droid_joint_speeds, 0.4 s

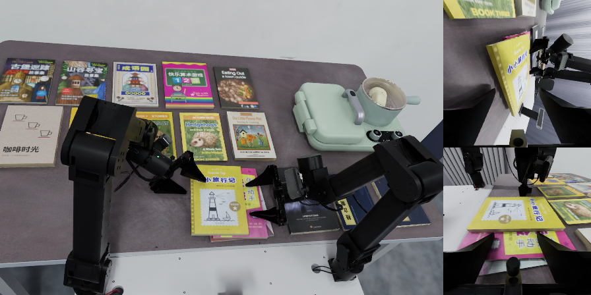R joints 15 93 18 22 -59 -49, 202 -95 29, 7 91 -40, 100 -8 0, 87. L joints -19 110 57 -41 62 3, 233 68 55, -30 -83 -47, -14 -45 88, 87. Camera -251 201 839, 60 -23 -77, -14 -97 18

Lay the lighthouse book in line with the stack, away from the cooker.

[0.00, 0.00, 0.00, 0.00, 0.00, 0.00, 0.00, -0.21, -0.08, -0.13, 0.48, 0.03, -0.50, 0.46]
